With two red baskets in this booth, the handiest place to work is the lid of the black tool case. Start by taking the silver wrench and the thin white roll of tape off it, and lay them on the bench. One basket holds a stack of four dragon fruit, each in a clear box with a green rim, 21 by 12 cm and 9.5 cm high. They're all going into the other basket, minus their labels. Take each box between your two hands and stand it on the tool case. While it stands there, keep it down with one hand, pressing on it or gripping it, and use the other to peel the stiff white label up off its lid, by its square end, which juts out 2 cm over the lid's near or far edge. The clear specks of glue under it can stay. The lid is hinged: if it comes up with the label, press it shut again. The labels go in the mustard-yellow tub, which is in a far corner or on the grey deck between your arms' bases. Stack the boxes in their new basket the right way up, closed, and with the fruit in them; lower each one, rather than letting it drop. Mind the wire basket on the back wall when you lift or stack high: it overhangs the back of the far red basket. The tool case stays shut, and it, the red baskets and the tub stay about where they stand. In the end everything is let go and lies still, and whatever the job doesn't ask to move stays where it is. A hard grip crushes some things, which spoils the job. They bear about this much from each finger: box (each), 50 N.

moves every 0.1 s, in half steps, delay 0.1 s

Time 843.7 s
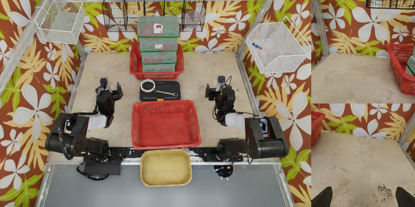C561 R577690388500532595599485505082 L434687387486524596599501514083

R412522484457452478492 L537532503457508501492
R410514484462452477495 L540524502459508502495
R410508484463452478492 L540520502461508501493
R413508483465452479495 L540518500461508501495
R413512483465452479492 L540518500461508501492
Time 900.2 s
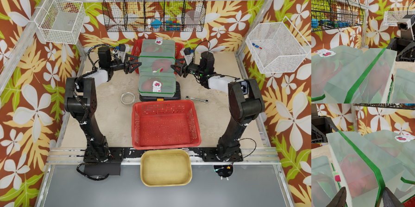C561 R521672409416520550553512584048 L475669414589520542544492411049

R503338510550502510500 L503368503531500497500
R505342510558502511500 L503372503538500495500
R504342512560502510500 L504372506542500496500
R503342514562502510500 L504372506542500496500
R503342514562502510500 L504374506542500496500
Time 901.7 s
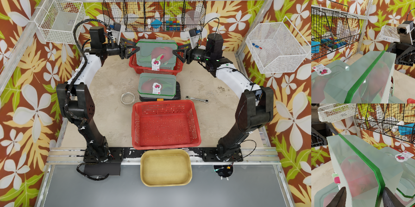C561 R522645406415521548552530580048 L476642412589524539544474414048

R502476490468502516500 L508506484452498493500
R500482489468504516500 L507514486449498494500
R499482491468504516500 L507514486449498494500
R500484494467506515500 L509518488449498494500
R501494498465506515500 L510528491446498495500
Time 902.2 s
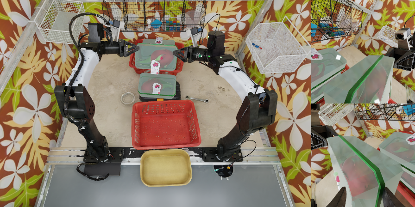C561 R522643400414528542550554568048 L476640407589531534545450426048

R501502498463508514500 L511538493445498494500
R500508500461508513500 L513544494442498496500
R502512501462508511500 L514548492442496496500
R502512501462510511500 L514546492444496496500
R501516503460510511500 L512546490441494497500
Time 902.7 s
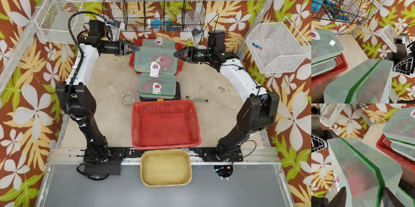C561 R522644396413536535549574546048 L476643404589538527546430446047

R503518503459512508500 L512542490441494499500
R502518505457512507500 L512540490441494499500
R502518511470510506500 L511538493453496500500
R501524513471508504500 L510540495457496501500
R501530515471508502500 L510542497457496501500
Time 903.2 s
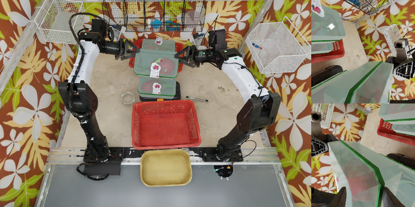C561 R523645392414541529548585523048 L477645401588544519547418469047

R500532517470508502500 L508538501459496502500
R499536519467508503500 L506540500456494503500
R498542516463508501500 L504542500454494504500
R497544518470508502500 L504542501460494504500
R498542523481506499500 L505540504471496504500
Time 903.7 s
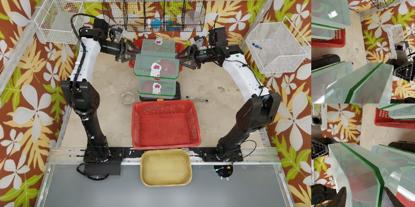C561 R524644390414546524548588504048 L477646399587547512548414487047

R498542527489504500500 L504538506480498503500
R497538531494502498500 L504534512486498503500
R496536533 L503532514489498502500
R496536535 L503530516491500501500
R495534530 L503528514493500502500
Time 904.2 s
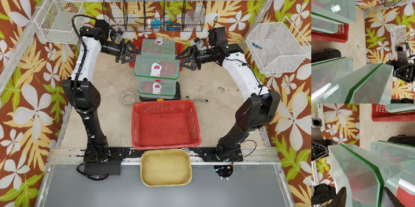C561 R524647390414547521548588497048 L477649398587549510550413494047

R497522525 L504516508
R500508517507502498500 L504502501
R498500510509502499500 L503496497
R499500508506502500500 L503494497
R499500504 L504494495
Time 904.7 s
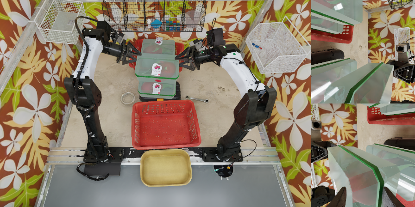C561 R524650393415547522548588497048 L477652400586550510551414497047

L504494495
R498496499 L505492493
R499494497 L505492493
R500494496 L505492493
R500494496 L505492493
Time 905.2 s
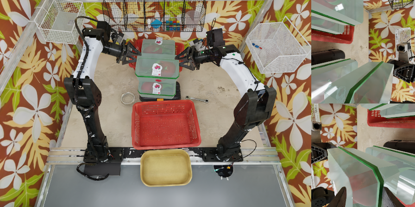C561 R524650394415547523548588498048 L477652400586550510551414497047

R500496496 L504492495
R500496496 L504494495
R500494496 L504494495
R498494495 L503492497
R498494495 L503492497
R499506491 L504504495
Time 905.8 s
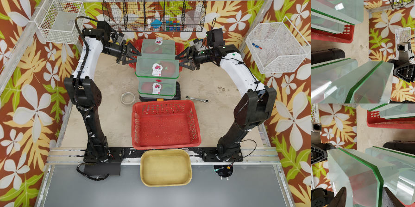C561 R524650394416548524549587498048 L477652400586550509551414497047

R498516489 L505514493503504497500
R499530485499500502500 L503528491
R496536488 L503534492
R495536492 L501532496505502498500
R493532495503500503500 L500528500507502498500
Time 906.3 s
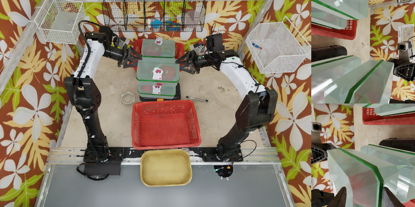C561 R525656391416549524549587496048 L478658398586550506550414498047

R494526500 L499522504507500498500
R494524500 L499520504507500498500
R493526502 L499520504507500498500
R494532500 L499520504507500498500
R494538500 L499522502505498498500
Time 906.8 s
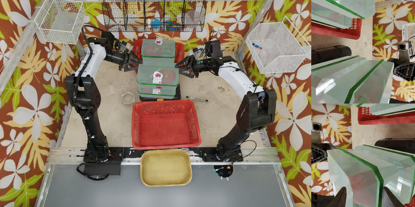C561 R525663391416548526549587497048 L478664398586550506550414496047

R494542500 L497522501
R494542500497498501514 L499522504501498498514
R493540502494496500500 L498524506
R494540500492496499496 L497524508497498501496
R493532495491494501490 L490528511494494504490
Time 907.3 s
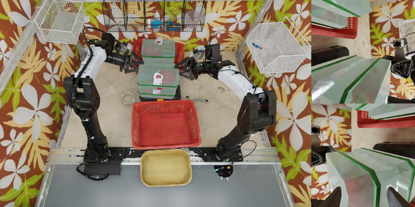C561 R525663392416546530548588501056 L479664397588548506548413491056

R494534493487494500494 L490528511494494504494
R495538490485494499500 L491526512495494502500
R495538490485494499500 L491526512495494502500
R495538490485494499500 L492520510495494502500
R495536490485494499512 L490516509494494504514
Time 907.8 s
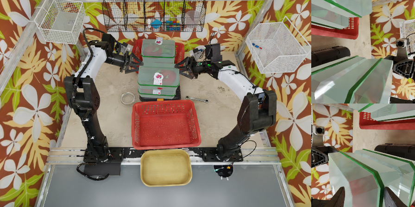C561 R525663392416545530548588502052 L479665397588547506548412492050

R497534490485494499512 L491512507496496505514
R505528487485494499517 L483508506496496505518
R513520483487494500510 L472506507496496505511
R525512484487494500506 L459500508496496505506
R534504483491494501500 L454496509
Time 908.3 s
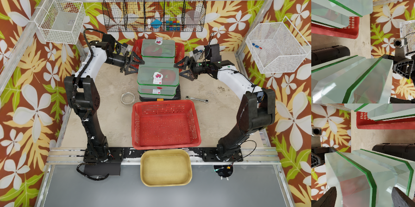C561 R525665393416547529549587500073 L479665396588547506548412493073

R533502485491494501500 L451498512
R540486489494496500500 L450492507
R546470491 L451484505496500505500
R535470492 L460488504
R520472492 L470498500
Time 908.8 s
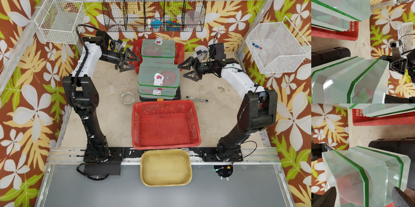C561 R532665392418550527550586495074 L472659399588548508548413491073

R505476491502494505500 L481512495492500504500
R500474494504494506500 L483514500492498504500
R499472497506494507500 L483514505
R499470497508494507500 L483514506
R498472499508494507500 L485512507
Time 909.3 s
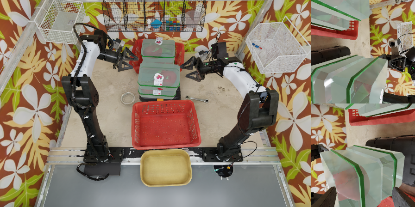C561 R533665391418551526551586494074 L471660398588548506548413493073

R497476497505494508500 L488508504
R497482497504496506500 L493504502
R499488497
R500492500
R500494500
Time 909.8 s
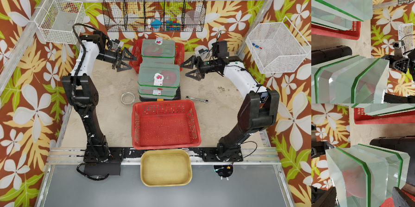C561 R533663391416548524549587497074 L470660398587548507548413494073

R500496500
hold
hold
hold
hold
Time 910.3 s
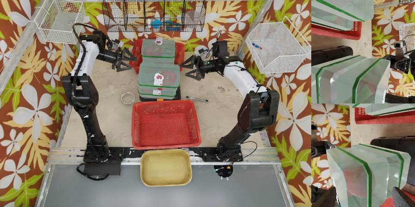C561 R533662391416548524549587497074 L470661398587549507550413494073

hold
R515494518505506487491 L489512519508498512493
R527490536508512473491 L477524540515494523493
R536492552510516461490 L468536558520490533491
R542512560507518453495 L462548569522488538494
R544546561498522448493 L460554575523486543492
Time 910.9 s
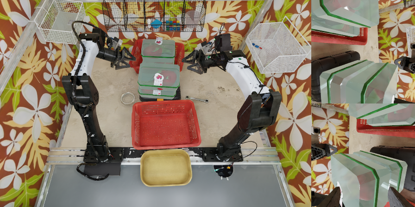C561 R535654397423553535558581504061 L466664404580559513560421489062

R542566558495522445495 L461554577522486544494
R539574555496524443492 L462554580524484545492
R529572553499522444495 L466554579525484543495
R520582554501522445493 L470556581526484544493
R516592559503522446495 L476558581526486544495
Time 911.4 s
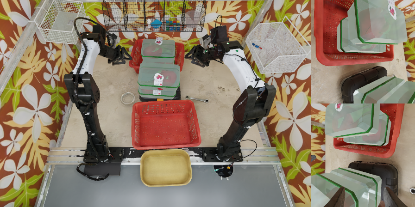C561 R540661407446571545579561498050 L457672417560575529580442484051

R507604560502522448492 L483564575523486543492
R502606565506522449495 L484566571520486539494
R500590558509520459500 L487558559518486532500
R501582556509518463495 L489552558517488530495
R503576550510518467495 L491546554516488525495
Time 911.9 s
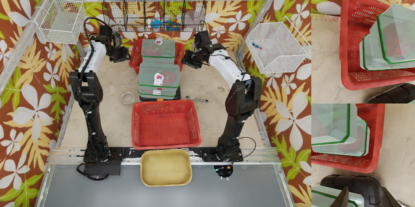C561 R537676415469581550591540493040 L454681427540582541592464484042

R502580546507518470500 L495542554515490523500
R501578539503516474500 L498538546514490520500
R505566527501514479500 L500532534510492514500
R506556524499512485500 L502528529507494509500
R504548523500510489500 L505528525506496507500
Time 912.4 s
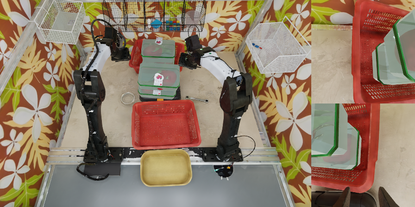C561 R536684421481581555595529490038 L453685434529583548596475485040

R502548522499508491500 L508530524505496504500
R499548521496508492500 L511530523
R499544521498508493500 L511526521
R497540520498508493500 L511524521
R497538520500506494500 L513522522503498503500
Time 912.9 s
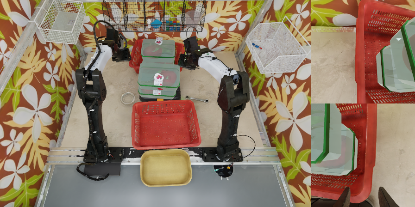C561 R536688423483582555596527488038 L453690436527583549596477486040

R496532518500506494500 L512514519
R497528514500506494500 L513504518
R500526513500506494500 L512496515506498500500
R500524511500506496500 L510496514506498500500
R500526511498506495500 L510494514507498498500
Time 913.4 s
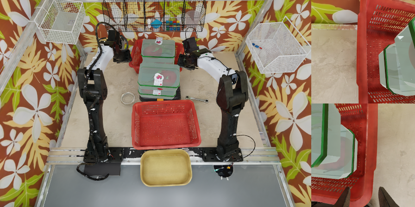C561 R536689424484582555596527489038 L453692437526584548597478486040

R500526511498506495500 L512496515507498498500
R500524506498504495500 L510498512
R501516503 L508500507
R502506501 L503504503
L498506499
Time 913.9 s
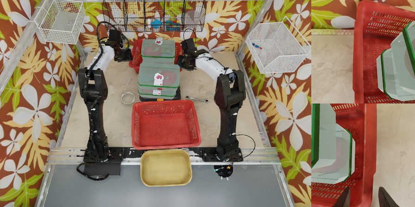C561 R536692425487583555596524486038 L455691439526582551596478486040

L496506499
L497508497
L497506497
L497506497
L497506497
L499506497
L500504496
L500504496
L499504497
hold
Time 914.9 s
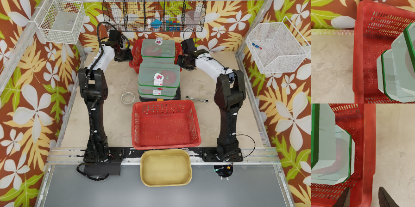C561 R536692425487582555596524486038 L455691439526582551597478486040

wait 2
R501516498 L501518496
R501532496 L503534497497502501500
R501546496 L503544499
R501552496 L502536505
R499534502 L501520509
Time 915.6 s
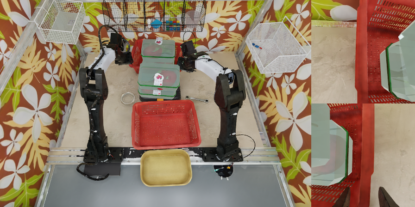C561 R536698425487583554596524486038 L454698437526584548597478487040

R499518504 L500508511506500500500
R499506504502500501495 L502496511506500500495
R500504500502500501495 L501496509504500500495
R501506496500500500490 L502498507504500500490
R501506496498500499490 L502498507504500500490
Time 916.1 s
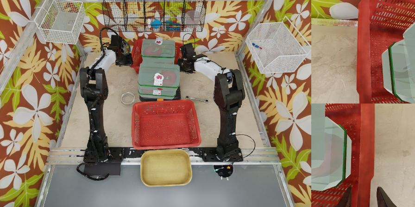C561 R536700426487582556596525486030 L455700438526583549597478486032

R502504494498500499490 L500500504502500501490
R505506493496502499490 L500500500500500500490
R507506492494502498490 L499500497499500502490
R510506491495500496490 L497502497499500502490
R508506490496498494490 L497502497499500502492
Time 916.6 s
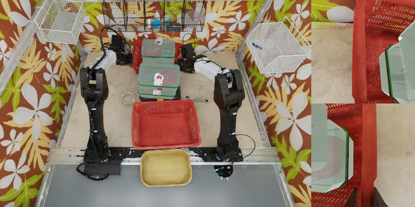C561 R535699426486581557595528484019 L456699439527582550596477486017

R505506491496496494495 L497502497499500502495
R505506491496494492495 L497502497499502502495
R508498490496490492495 L499494487499500504505
R509490488496488492505 L499488478499498504500
R507488488498486493500 L498488470499494502500
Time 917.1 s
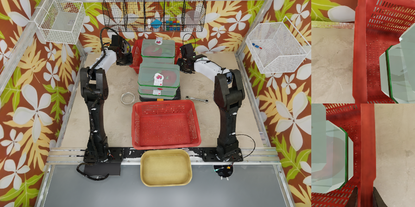C561 R535699426486581557595528484018 L456699438527582550596476487016

R507490488498484495500 L494488464499492504500
R507490486498482495500 L497488463499492502500
R507490486497484497500 L497488463497492501500
R508490484497484497500 L499488461497492501500
R508490484498484499500 L499490461497492501500
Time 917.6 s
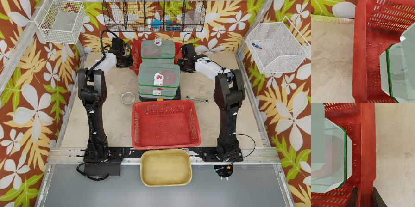C561 R536699426484581556596525491018 L456699433524582552597477492016

R508490484498484499500 L499488461497490501500
R508490484498486499500 L499490461497490501500
R506490485498486499500 L499490463497490501500
R506490485498486499500 L499490463497490501500
R505490487497488501500 L498490471497494501500
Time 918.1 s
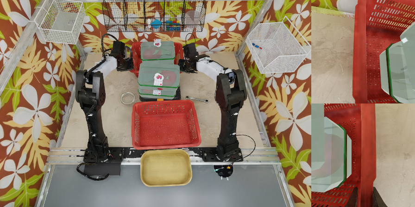C561 R537699425481582554597524497018 L456699428521582553597477498016

R505490487499490502500 L498490471497494501500
R503490486499490502500 L497490473497494501500
R505490487499490502500 L497490469497494501500
R505492487497490501500 L496492475
R504494489497492501500 L496494482
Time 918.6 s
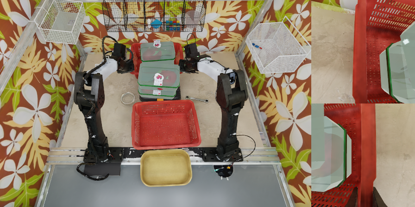C561 R537699424479582554597524500018 L457699424519582554597477501016

R503498491 L495498485
R502504490 L496504488
R502504490 L496502488
R502504490 L496502488
R501504492 L496502488
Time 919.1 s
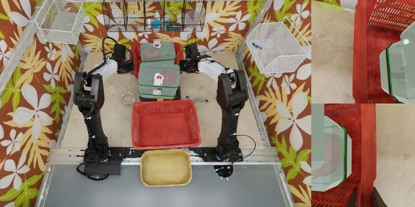C561 R537699424479582554597525501018 L457699424519582554597477501016

R501504492 L496502488
R501504492 L496502488
R501504492 L496502488
R503504492 L496502488
R501502492 L495502490
R501504492 L497502490
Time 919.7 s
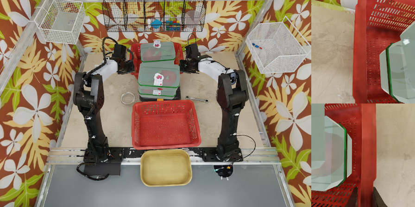C561 R537699424478581554597525502018 L457699423519582554597476502016

R501504492 L498502493
R500504494 L498502495
R500504494 L497502497
R500504496 L497502497
R500502496
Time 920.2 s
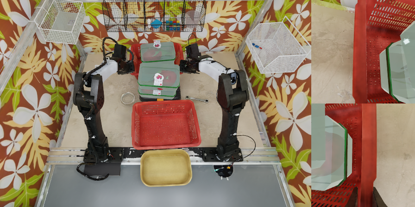C561 R537699424477581553597525502018 L457699423519582554597477502016

R500502496
R500502496
R501504496
R501502498
R501502498
R501502498
hold
R501504498500500500514 L498502499500500500514
R501506498500500500510 L497504501500500500512
R501502503499506502515 L497500501501496498518
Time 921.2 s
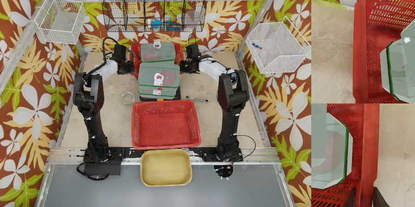C561 R538699422477582552597523507030 L456699423518583553598479500028

R497500508500512504508 L504496501500496496510
R497480508500514506505 L506478502500496496506
R497462509502514507500 L510458502
R505434504502514507500 L503432497500496494500
R511406506507516511500 L495406496505496493500
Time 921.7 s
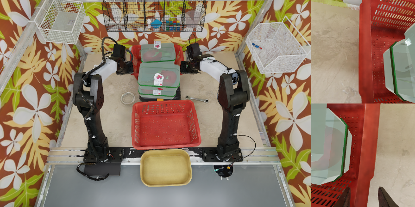C561 R539699420477585547597521508037 L455700421517585549598480501037

R512378490516520525506 L496382482512498479506
R509356476523524541506 L498360471520498463506
R507348469530528556509 L508360462527498450509
R495346473535530566506 L524374458526500441506
R485356477537530571509 L537388458526502437509
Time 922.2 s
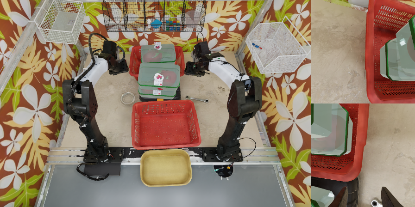C561 R545686404470585544595532503048 L450685409526583550595468504048

R478358483539530574506 L542390467527504433507
R474356488540528577508 L542386467529504432509
R474350488541528579506 L544378467532504431506
R469354486541528579509 L551376466534504432509
R466360483541526579506 L557376466534504432507
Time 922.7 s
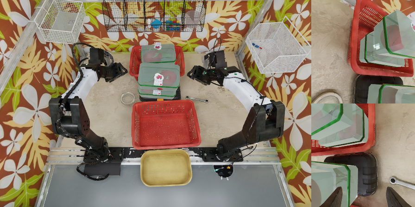C561 R545674388451569554580560496061 L452676395549568554580440504061

R467376507536522564500 L550392486530506447500
R459392513535522560506 L557402491529506451506
R449404515535520556506 L559412496529506455506
R445416503533518555500 L564422488527506457500
R457406514534520551500 L560414493527506463500
